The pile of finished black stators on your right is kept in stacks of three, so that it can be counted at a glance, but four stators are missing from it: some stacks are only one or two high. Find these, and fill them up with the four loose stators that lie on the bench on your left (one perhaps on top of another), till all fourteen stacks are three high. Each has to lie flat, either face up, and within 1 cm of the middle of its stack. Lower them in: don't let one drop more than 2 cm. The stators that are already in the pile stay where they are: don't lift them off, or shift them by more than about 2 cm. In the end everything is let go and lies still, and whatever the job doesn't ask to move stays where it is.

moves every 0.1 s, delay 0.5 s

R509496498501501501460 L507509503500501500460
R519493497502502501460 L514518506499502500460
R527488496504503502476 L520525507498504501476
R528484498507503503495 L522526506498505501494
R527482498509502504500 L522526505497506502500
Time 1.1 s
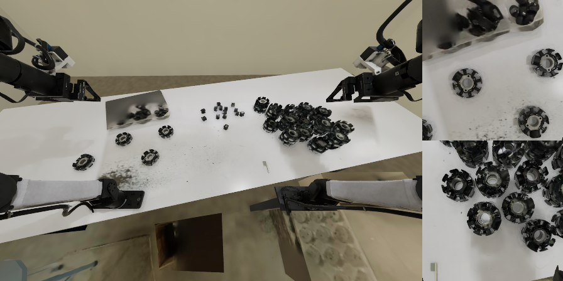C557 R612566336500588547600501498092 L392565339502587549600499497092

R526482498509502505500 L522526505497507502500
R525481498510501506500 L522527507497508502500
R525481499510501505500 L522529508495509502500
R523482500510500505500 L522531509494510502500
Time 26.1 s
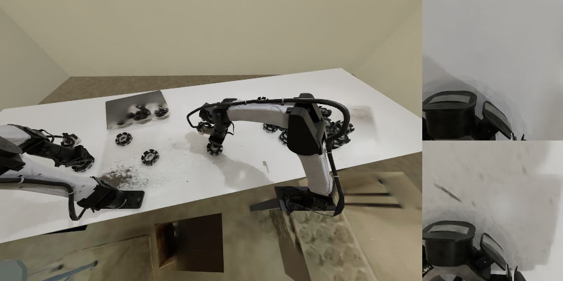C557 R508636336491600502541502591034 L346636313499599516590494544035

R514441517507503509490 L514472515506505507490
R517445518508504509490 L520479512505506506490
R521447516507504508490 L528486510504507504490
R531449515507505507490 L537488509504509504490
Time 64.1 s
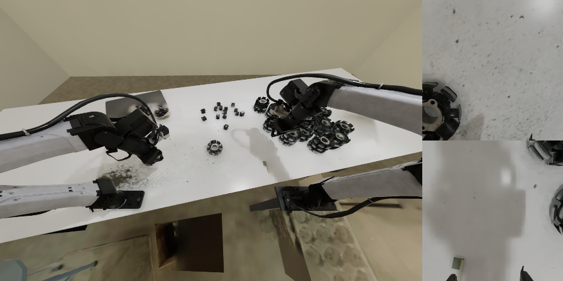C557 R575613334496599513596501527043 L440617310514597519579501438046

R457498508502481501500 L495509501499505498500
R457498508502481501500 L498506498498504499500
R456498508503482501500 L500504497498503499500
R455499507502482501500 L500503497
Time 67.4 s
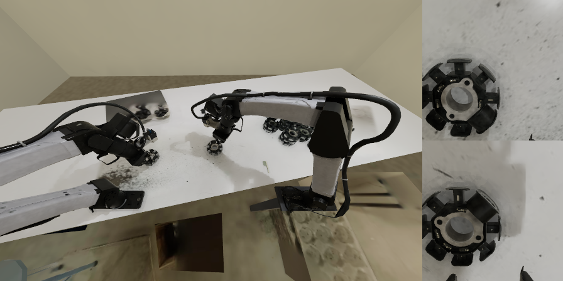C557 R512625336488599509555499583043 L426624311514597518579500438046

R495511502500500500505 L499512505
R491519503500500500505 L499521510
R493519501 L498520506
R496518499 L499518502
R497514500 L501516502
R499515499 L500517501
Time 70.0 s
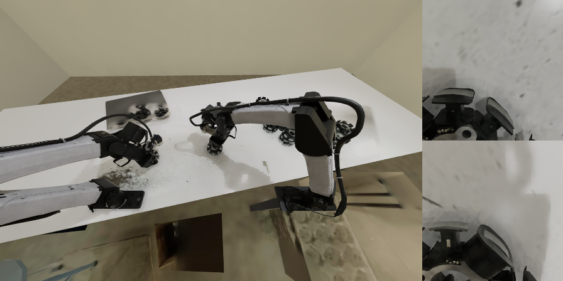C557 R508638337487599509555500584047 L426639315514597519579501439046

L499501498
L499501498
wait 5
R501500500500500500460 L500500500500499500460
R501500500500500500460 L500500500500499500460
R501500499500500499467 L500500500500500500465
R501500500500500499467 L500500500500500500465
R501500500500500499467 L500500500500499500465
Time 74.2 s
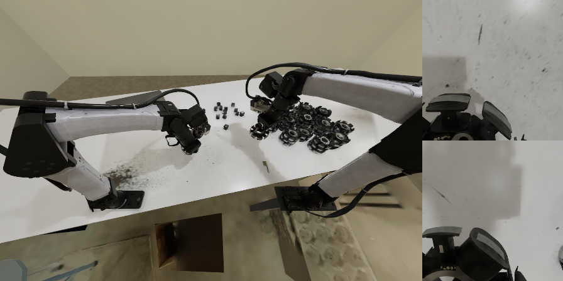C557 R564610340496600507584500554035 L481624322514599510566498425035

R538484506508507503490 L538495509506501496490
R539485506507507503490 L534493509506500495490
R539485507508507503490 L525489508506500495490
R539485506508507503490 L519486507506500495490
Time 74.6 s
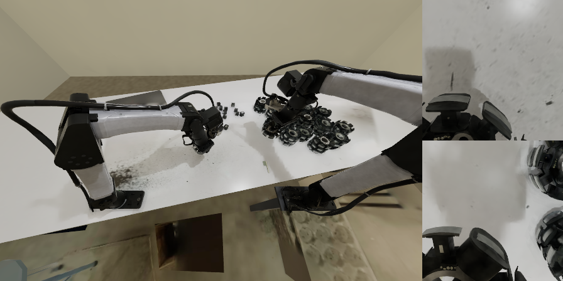C557 R579610341497600508591499542035 L495628324514599509563498422035

R538485505508506503490 L516484506506501496490
R538484506508505503490 L516484507506501496490
R538485507508505502490 L516484506506501495490
R539486508508504502490 L515485506506501496490
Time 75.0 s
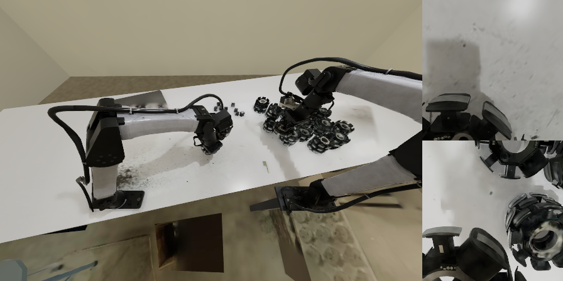C557 R593609342498600509595499531035 L503632325514599509562498422035

R539488510508504501490 L512487505505501496490
R540491512508503501490 L509490504503501497490
R538493515508502501490 L503496503
R534493515508502500490 L502497502
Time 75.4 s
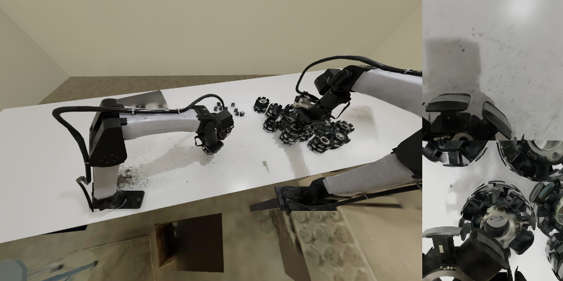C557 R608609342498600509598500520035 L504632325514599510562499422035

R526491515508500500490
R521491514508499500490
R519490515509499500490
R517490515509499500490
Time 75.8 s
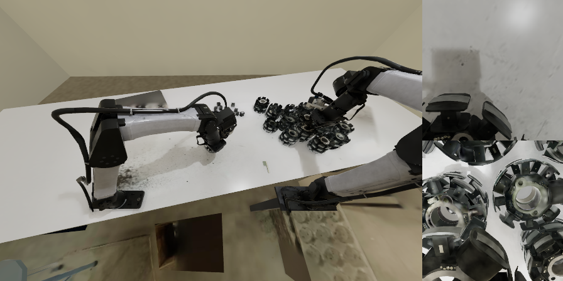C557 R621611341498600509599501512035 L507629326517598513562500421035

R515489514508499500490
R512488514508499499490
R511488514508499499490
R511488514508499499490
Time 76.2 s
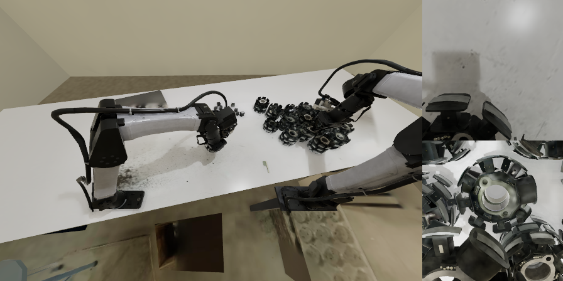C557 R629614341498600508600501509035 L507628326518597514562500421035

R512489513508499499490
R512488514509499499490
R509487514508499499490
R506486513508499500490
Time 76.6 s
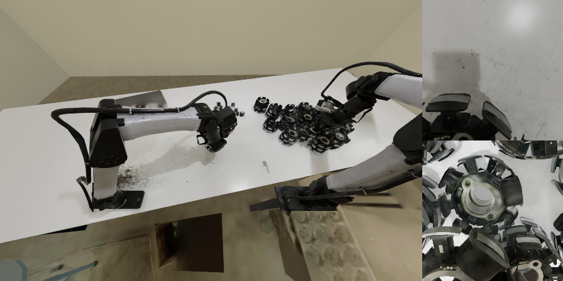C557 R633616342498600508600501509035 L508628326518597514562500421035

R505486513508499500490
R505484513508500499490
R505484513508500499490
R505484513508500499490
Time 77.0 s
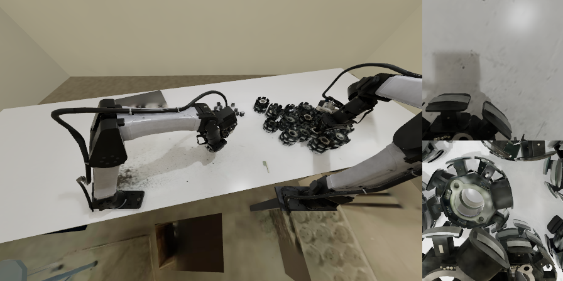C557 R636617342498600509600501509035 L508628326518597514561500421035

R504487510507500499490
R502490506505499500490
R500493502
R500493502
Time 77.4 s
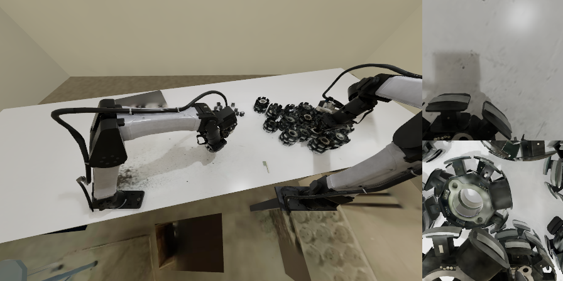C557 R636617342498600509600501509035 L508628326518597514561500421035

R500495501
R500495500
R500496500
R500498500
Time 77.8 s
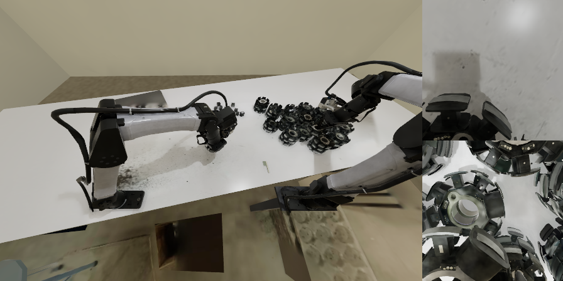C557 R637615345498599514600501509035 L507628326518597514561500421035

hold
hold
hold
R499503511 L504508500
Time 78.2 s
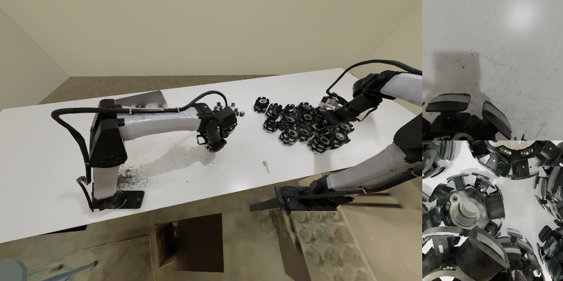C557 R637614345497599516600501510035 L507628326518597514561500421035

R497506522 L508516500
R497515524 L509524501
R494528520496501501490 L508526500
R494527508494502502490 L504521499
R495519503495502501490 L500518497
R496513500496502501490 L496514496
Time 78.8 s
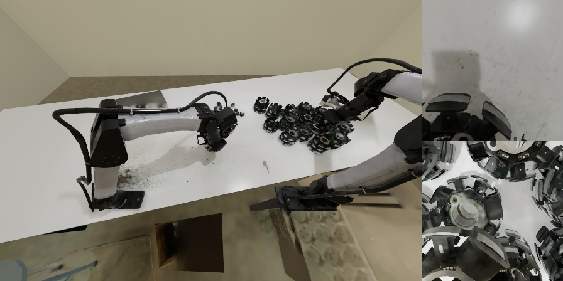C557 R637612347499598518600500510035 L508629327518597514561500421035

R496513500496501501490 L494513495
R496513499496501501490 L494511495
R496512500496501500490 L494510495
R497517499496501500490 L494509495
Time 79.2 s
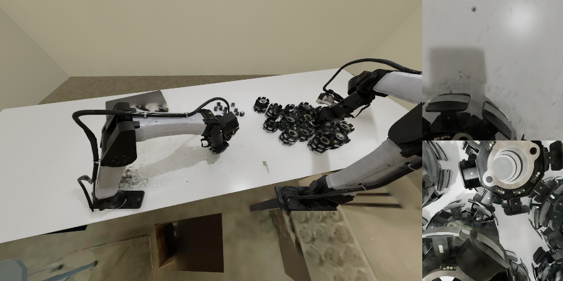C557 R637615353499598519599499510035 L511635328519597514561500421035

R498520498497501500490 L494509495
R499518495497501500490 L496506497
R498518492496500501490 L498503499
R499517493496500501490
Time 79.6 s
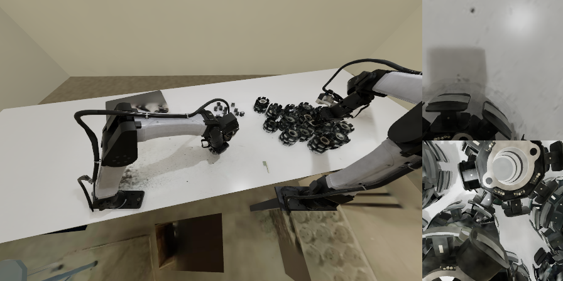C557 R637616353498598519600500510035 L512636328520597514561499421035

R499517494496500500490
R499516493497500500490
R498516493497500500490
R498516493497500501490
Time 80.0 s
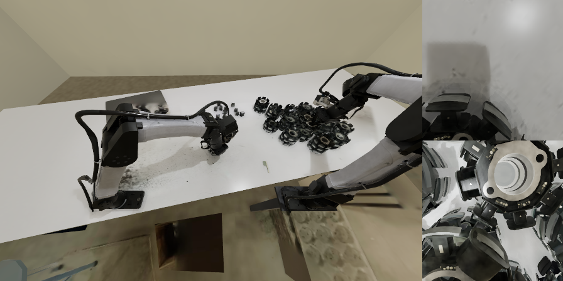C557 R637619354499598519600500509035 L510638327518597514561500421035

R498515493496500501490
R498513493496500501490
R498510493497500500490
R499509493
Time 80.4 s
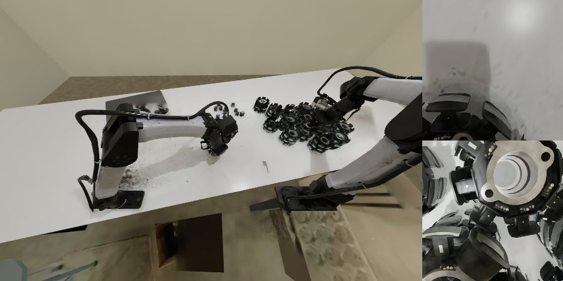C557 R637622355499598519600499509035 L510639327518598513561500421035

R498507493
R498506493
R499504495
R500503497
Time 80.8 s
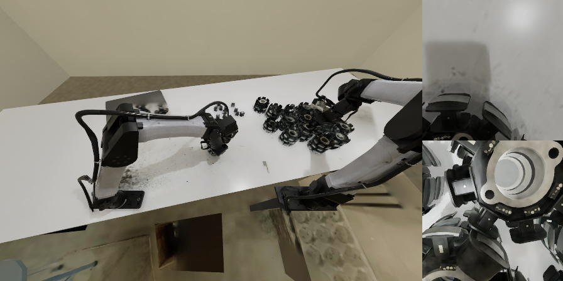C557 R637624354499598518600500509035 L510639327518597513561500421035

R500501498
hold
hold
hold
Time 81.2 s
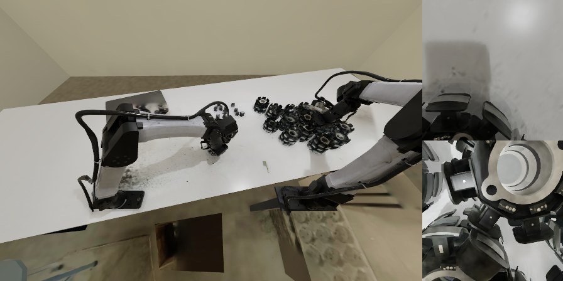C557 R636626353499599517600500509035 L510639327518597513561500421035

R500500500500500500514 L500499500501500500514
R500500500500500500509 L500500500501500500512
R500500500500500500507 L500499500500500500511
hold
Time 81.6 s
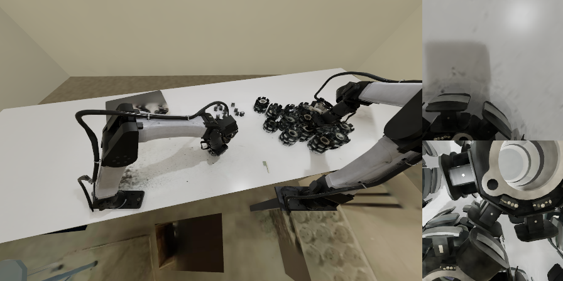C557 R636626353499599516600500509035 L510639327518597513561500421035

hold
hold
hold
R503487507 L506487501
R505475513 L513474505
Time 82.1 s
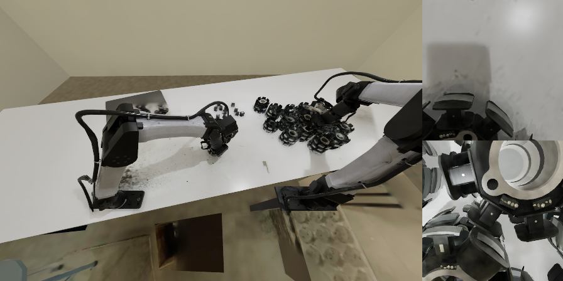C557 R636626353499599516600500509043 L510639327518597515562500421047

R506459515 L518458508501500497500
R505454512 L514455506501500497500
R493461505501499500500 L502457503501499498500
R484467503 L496457504501498497500
R472478499501497500500 L484462505502496497500
